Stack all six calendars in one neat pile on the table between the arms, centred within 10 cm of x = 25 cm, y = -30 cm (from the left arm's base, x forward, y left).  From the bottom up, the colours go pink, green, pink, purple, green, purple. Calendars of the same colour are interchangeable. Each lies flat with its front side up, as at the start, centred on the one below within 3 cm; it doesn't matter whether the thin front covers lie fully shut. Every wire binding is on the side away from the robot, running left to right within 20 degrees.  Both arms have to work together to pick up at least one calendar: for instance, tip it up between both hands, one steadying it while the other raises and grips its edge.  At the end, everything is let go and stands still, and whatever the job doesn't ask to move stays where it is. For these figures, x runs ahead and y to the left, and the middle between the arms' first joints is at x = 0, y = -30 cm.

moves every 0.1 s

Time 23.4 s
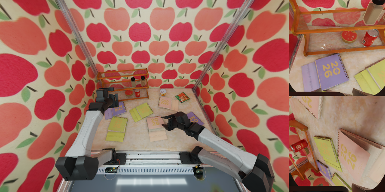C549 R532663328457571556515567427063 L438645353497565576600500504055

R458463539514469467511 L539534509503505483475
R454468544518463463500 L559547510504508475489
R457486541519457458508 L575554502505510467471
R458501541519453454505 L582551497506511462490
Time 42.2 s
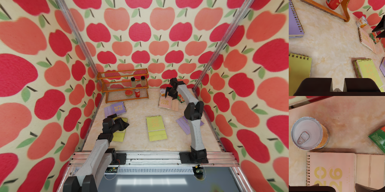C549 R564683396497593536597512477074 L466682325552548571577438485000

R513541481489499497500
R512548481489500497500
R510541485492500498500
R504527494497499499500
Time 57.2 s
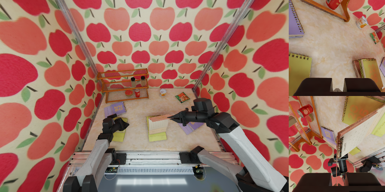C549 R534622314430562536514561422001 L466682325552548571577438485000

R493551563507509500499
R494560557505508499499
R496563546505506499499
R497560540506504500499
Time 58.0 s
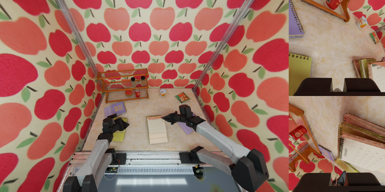C549 R532659330434563541509561421001 L466682325552548571577438485000

R501525513507502501499
R501521512506501500499
R501516510505501500499
R502513509505501500499
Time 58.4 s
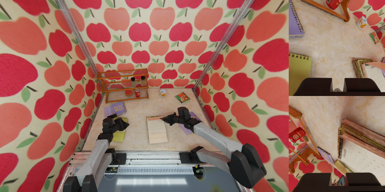C549 R531665332433561542508563423001 L466682325552548571577438485000

R502511508504501500499
R503510507503501499499
R503507507503501499514
R504507505502501499513
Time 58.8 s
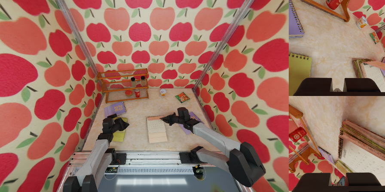C549 R531666332432559544508565424010 L466682325552548571577438485000

R511501500502501499526
R518498493500502498511
R529489483499501498522
R536484473498500497512
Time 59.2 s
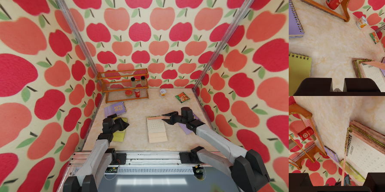C549 R536659332433555550504569428039 L466682325552548571577438485000

R537487469495498496522
R532491469494497496512
R530509484499490482517
R532526497506484467507
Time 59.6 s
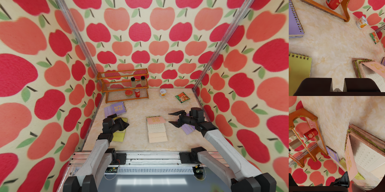C549 R546653328435556551505571429059 L466682325552548571577438485000

R539539506510476455510
R548546509512472449500
R562548507510465444508
R572548505508459441506
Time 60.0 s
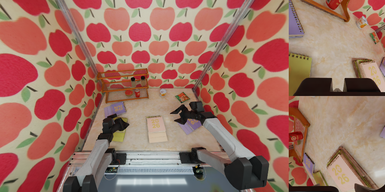C549 R556661333451573547549568445070 L466682325552548571577438485000

R581543501503451442500
R588539497498446443500
R589532493492443447500
R589526490487441452500
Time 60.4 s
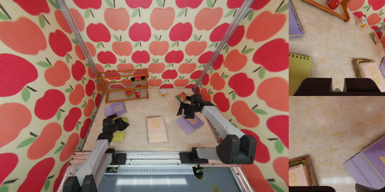C549 R580672338479592533596526487074 L466682325552548571577438485000

R581524487483444460500
R574523487481447466500
R557525487482458475500
R544525489485466482500
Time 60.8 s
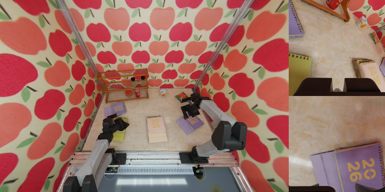C549 R597679337495598517596500527074 L466682325552548571577438485000

R529521491489478488500
R520519492492487492500
R513516492494493495500
R510513493494496497500
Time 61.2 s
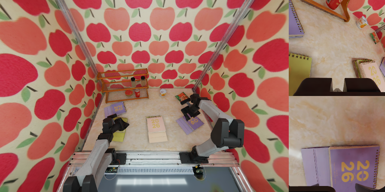C549 R603682337501599512590494543074 L466682325552548571577438485000

R509511493495497497500
R509510494495498497500
R508509493495498498500
R508509493495498498500
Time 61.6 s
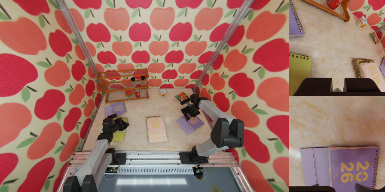C549 R603682337501599512590494544074 L466682325552548571577438485000

R508510492495499498500
R508510492495499498500
R508510492495499498500
R507509492495499498500
R507509492494499498500
R507509492494499498500
R507509492494499498500
R507509493495499498500
R508510494495499498500
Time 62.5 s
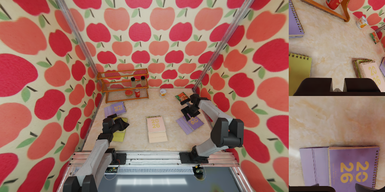C549 R603683337501599512589494544074 L466682325552548571577438485000

R507509495496499499500
R506508495497499499500
R505507495497499499500
R504507495497499499500
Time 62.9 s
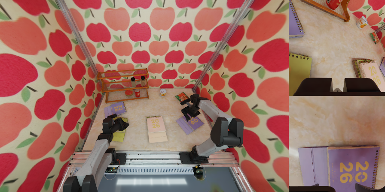C549 R604684337501599511589494544074 L466682325552548571577438485000

R504507495497499499500
R504507495497500499500
R504507495497500499500
R504507494497499499500
R504507494497500499500
R504506494497500499500
R504506495497500499500
R504506495497500499500
R504505495497500499500
R504505495497499499500
R504506495497500499500
R509521494497498499500
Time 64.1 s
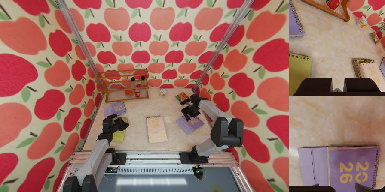C549 R604684337501599512589494544074 L466682325552548571577438485000

R514536493498497499500
R513542492498497499500
R509539496498497499500
R505530503
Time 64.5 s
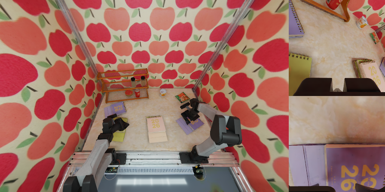C549 R607695334501600508589495546074 L466682325552548571577438485000

R504525506
R504520504
R504519502
R504519502500499500486
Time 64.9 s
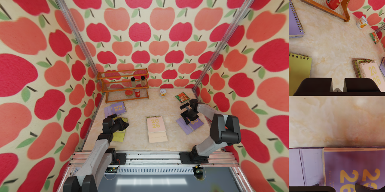C549 R607697334502600509589494546074 L466682325552548571577438485000

R504519502500499500486
R503518501500499500484
R501518500499498501490
R503518501501498498487
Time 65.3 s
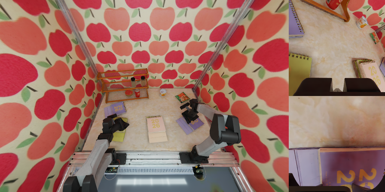C549 R608697335505599511589491546056 L466682325552548571577438485000

R505518502503498495488
R507516503505499491488
R510514504505500489492
R512507506505500490495
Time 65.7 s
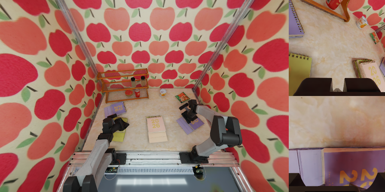C549 R608697335510599514587485547046 L466682325552548571577438485000

R515500507505500490500
R518490508506501488500
R520480509508501485500
R520463510512499485500
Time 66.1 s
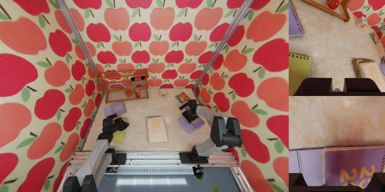C549 R611695337517597518586476545043 L466682325552548571577438485000

R519449509516498486500
R522451510521494489495
R524459511523492491495
R524476509524489494483
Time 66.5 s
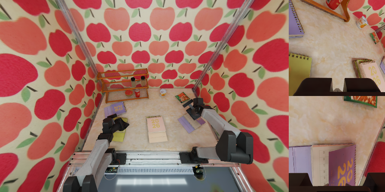C549 R616680340524588542581458540033 L466682325552548571577438485000

R522487509523487496490
R517494511524484498480
R514494517526482498494
R510497520526481498481
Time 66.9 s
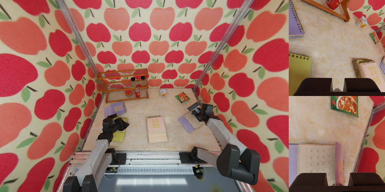C549 R624679341521574563577447537006 L466682325552548571577438485000

R507502519523481499492
R500499515515485499500
R493498509508488501500
R490483504504492499500
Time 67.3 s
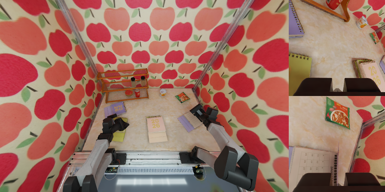C549 R625678345514563576572441536001 L466682325552548571577438485000

R490469501504494498500
R489451499504496495500
R489437501505497493500
R484430498505497492500
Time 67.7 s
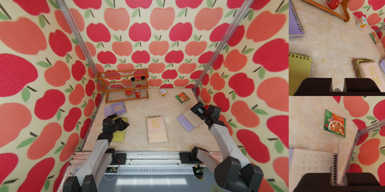C549 R621664346512559580569437537001 L466682325552548571577438485000

R482430493504499491500
R477437484502500491500
R473442479501501491500
R470452474500502492500
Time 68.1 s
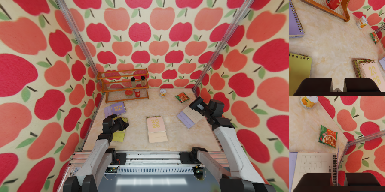C549 R611643344511553584560429537001 L466682325552548571577438485000

R470459471501504492500
R472463470501506493500
R476462469501507494500
R484454472502508495500
